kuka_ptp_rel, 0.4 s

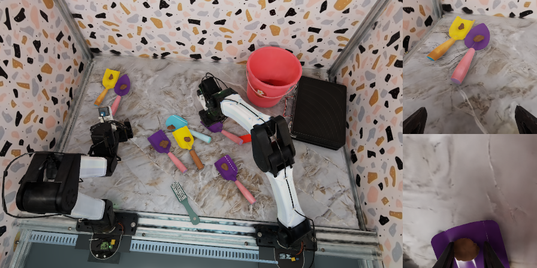R joints 34 136 109 -48 -1 1, 432 -19 16, 22 15 -96, 54 -84 -1, 32. L joints 2 87 16 44 -11 -4, 357 352 69, 88 22 -42, 25 -97 0, 93. Camera -90 -10 891, 46 2 -89, 8 -100 2

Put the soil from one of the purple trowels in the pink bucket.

R: PTP_REL {A1 0.05, A2 -0.46, A3 1.22, A4 -1.61, A5 -0.06, A6 0.30}
R: GRIP(21.1)
